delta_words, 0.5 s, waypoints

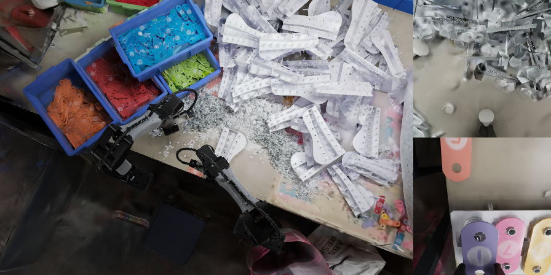R 45 1349 91, 2 100 -2, 35 1 94, 23. L -147 1394 308, 12 99 4, 38 -1 -93, 1. Camera 1408, 0 98 18, 100 0 0

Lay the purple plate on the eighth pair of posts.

R right 3 down 5 near 3 tipnear 1 ccw 1 close 10 L up 3 near 1 tipaway 0 close 1
